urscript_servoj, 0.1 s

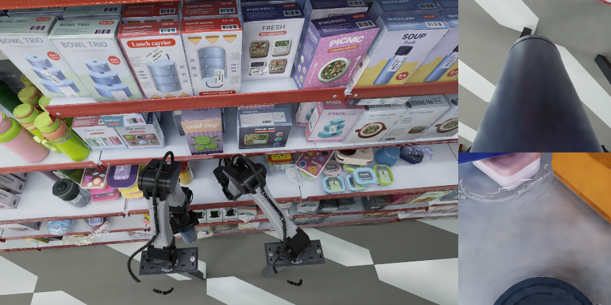R joints 36 157 69 46 30 23, 447 -6 30, 81 -2 -58, -1 -100 2, 62. L joints -11 126 25 4 1 -31, 157 199 40, -12 1 -99, 34 -94 -5, 75. Camera -119 -1 1181, 50 -1 -87, -5 -100 -2
servoj([0.6339, 2.7443, 1.2021, 0.8107, 0.5235, 0.4023]) # right
rq_move(84) # right
servoj([-0.1849, 2.1956, 0.4383, 0.0715, 0.0120, -0.5379]) # left
rq_move(50) # left

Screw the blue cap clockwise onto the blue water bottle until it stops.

servoj([0.6511, 2.6075, 1.1044, 0.7187, 0.4817, 0.4282]) # right
rq_move(136) # right
rq_move(107) # left
